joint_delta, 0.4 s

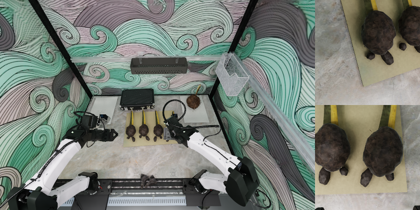R joints 38 71 53 -42 14 34, 266 -152 155, 54 10 -83, 3 -99 -10, 75. L joints -9 60 49 -47 15 -6, 253 220 168, 46 -34 -82, -20 -94 28, 79. Camera -128 -67 880, 65 0 -76, -1 -100 -1

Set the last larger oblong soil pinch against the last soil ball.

R466462506462440421505 L500500500500500500501
